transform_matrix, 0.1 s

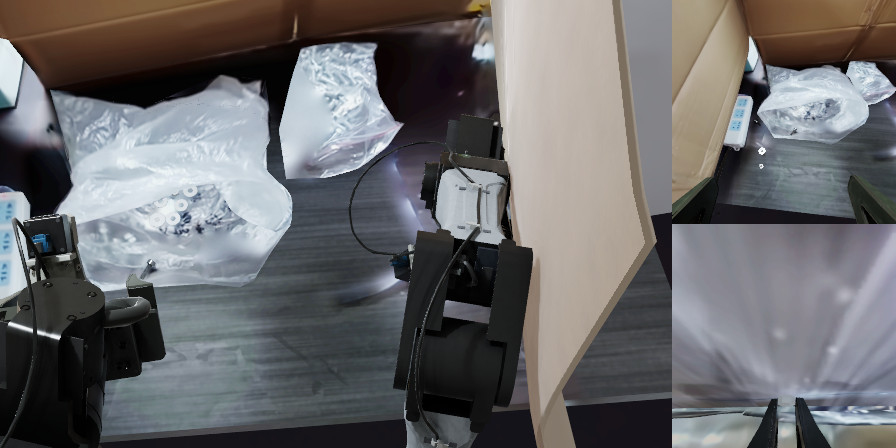R 364 -356 14, -4 -41 -91, 99 -10 0, 14. L 278 93 305, 83 1 -56, 0 -100 -3, 92. Camera -93 -66 1059, 47 -8 -88, -18 -98 0
right matrix: 0.095 0.995 -0.040 0.364 0.904 -0.103 -0.414 -0.356 -0.416 0.003 -0.909 0.014; gripper: 0.014
left matrix: 0.559 -0.005 0.829 0.278 -0.027 -1.000 0.012 0.093 0.829 -0.029 -0.559 0.305; gripper: 0.092

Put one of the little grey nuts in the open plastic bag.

right matrix: 0.115 0.992 -0.059 0.358 0.898 -0.129 -0.420 -0.365 -0.424 -0.005 -0.906 0.015; gripper: 0.007
